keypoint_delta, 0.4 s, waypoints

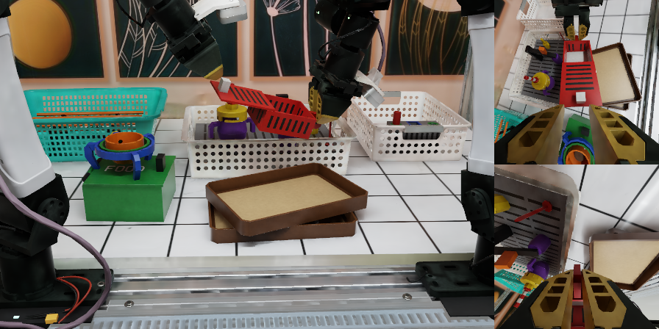R 133 269 913, -32 94 10, 30 20 -93, 9. L -55 165 839, 51 80 32, 25 21 -94, 30. Camera 403, 0 37 93, 100 0 0

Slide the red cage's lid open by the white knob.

R520506495522510474538506506 L499501500503499494501498503
